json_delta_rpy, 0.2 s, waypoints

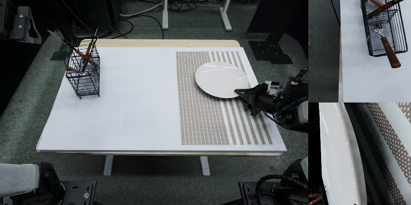R 346 -272 24, 75 50 -44, -35 -26 -90, 6. L 275 349 304, 47 -1 -88, -1 -100 0, 94. Camera -67 40 550, 57 0 -82, 0 -100 0

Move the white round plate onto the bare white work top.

{"right": {"position": {"x": 1.3, "y": -3.6, "z": -0.2}, "rotation": {"roll": -0.6, "pitch": 0.1, "yaw": -1.3}, "grip": 0.00}, "left": {"position": {"x": 0.0, "y": 0.0, "z": 0.1}}}
